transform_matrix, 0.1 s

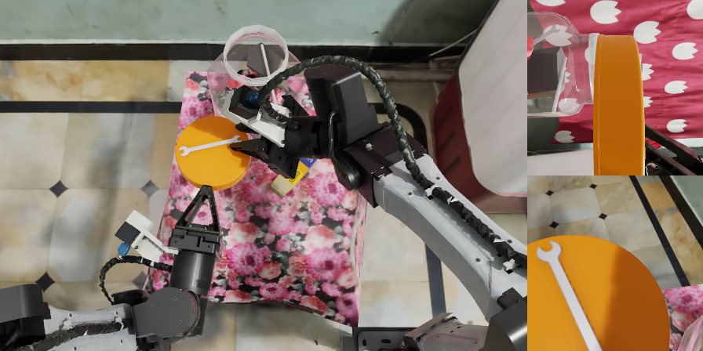R 304 4 278, 22 83 -52, 97 -24 1, 29. L 222 54 256, 99 -14 1, -2 -3 100, 19. Camera 32 -37 919, 32 1 -95, 0 -100 -1
right matrix: 0.115 0.969 0.217 0.304 0.505 -0.245 0.827 0.004 0.855 0.014 -0.518 0.278; gripper: 0.029
left matrix: 0.137 -0.019 0.990 0.222 0.990 -0.027 -0.138 0.054 0.029 0.999 0.015 0.256; gripper: 0.019

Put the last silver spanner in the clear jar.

right matrix: 0.120 0.970 0.213 0.303 0.511 -0.244 0.824 0.004 0.851 0.010 -0.525 0.277; gripper: 0.000
left matrix: 0.144 -0.021 0.989 0.221 0.989 -0.017 -0.144 0.053 0.020 1.000 0.019 0.257; gripper: 0.000
